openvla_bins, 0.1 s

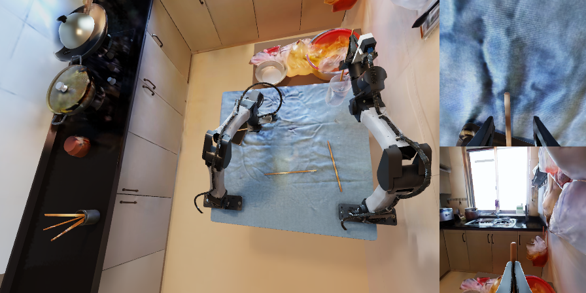R 456 -369 719, -14 -99 8, 95 -16 -26, 4. L 193 -100 1084, 36 28 89, 6 95 -32, 43. Camera 1060, -29 -26 -92

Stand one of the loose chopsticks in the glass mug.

131 132 139 128 128 128 0 129 129 130 128 128 128 114
